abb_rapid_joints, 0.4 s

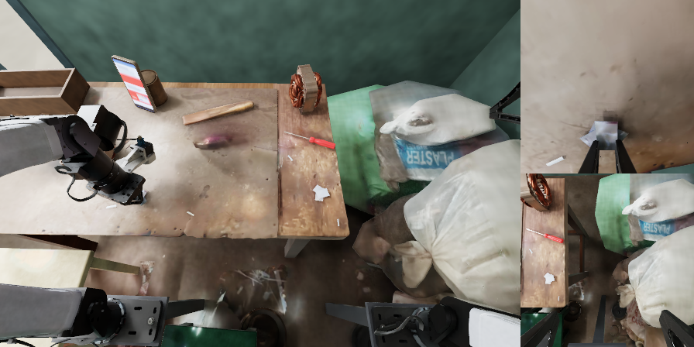R joints -12 77 98 -84 -5 -10, 276 -353 303, 47 0 -88, -1 -100 -1, 95. L joints 2 93 52 -51 0 22, 249 319 20, -4 -1 -100, -33 -94 2, 17. Camera 53 6 543, 46 2 -89, 2 -100 -1
T_ROB_R: MoveAbsJ [-11.8,76.6,98.2,-84.0,-5.4,-10.5], vmax, fine, tool0;
T_ROB_R: g_MoveTo 94.6;
T_ROB_L: MoveAbsJ [2.5,93.1,51.8,-51.0,0.5,21.6], vmax, fine, tool0;
T_ROB_L: g_MoveTo 16.6;

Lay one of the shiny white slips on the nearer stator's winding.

T_ROB_L: MoveAbsJ [6.4,95.1,64.9,-61.0,0.8,6.6], vmax, fine, tool0;
T_ROB_L: g_MoveTo 14.8;
